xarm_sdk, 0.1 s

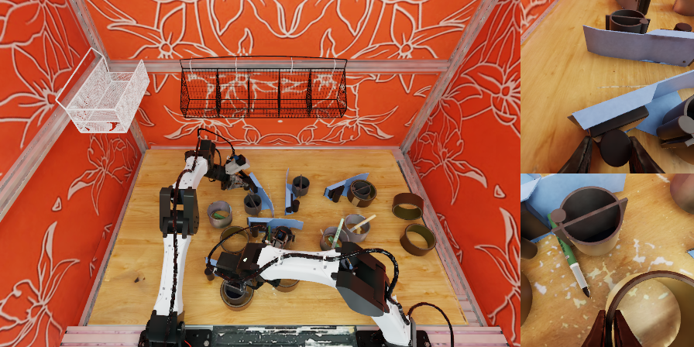R 211 28 53, 50 -29 -81, -50 -87 0, 9. L 541 127 46, 9 -84 -53, -100 -10 0, 34. Camera -126 68 894, 64 0 -77, 0 -100 0
right.set_servo_cartesian([210.7, 27.7, 53.4, 179.7, -35.5, -29.5])
right.set_gripper_position(83)
left.set_servo_cartesian([540.8, 127.3, 46.4, -179.6, -57.9, -84.7])
left.set_gripper_position(312)

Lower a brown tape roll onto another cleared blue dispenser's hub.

right.set_servo_cartesian([209.2, 22.7, 102.6, 180.1, -35.4, -29.6])
right.set_gripper_position(0)
left.set_servo_cartesian([540.8, 127.3, 46.4, -179.6, -58.0, -84.7])
left.set_gripper_position(0)
